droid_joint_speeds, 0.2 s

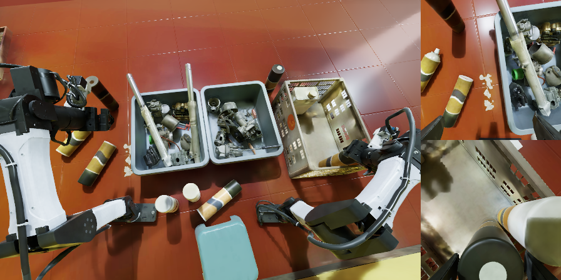R joints -53 75 68 -58 -6 -16, 202 -540 192, 36 -27 -89, -57 -82 2, 67. L joints 13 78 98 -85 6 12, 272 357 303, 43 -1 -90, 1 -100 1, 92. Camera 6 4 818, 37 -2 -93, 1 -100 2

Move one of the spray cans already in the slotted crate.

[0.02, 0.00, 0.02, -0.03, 0.04, 0.03, 0.22, 0.00, 0.00, 0.00, 0.00, 0.00, 0.00, 0.00]
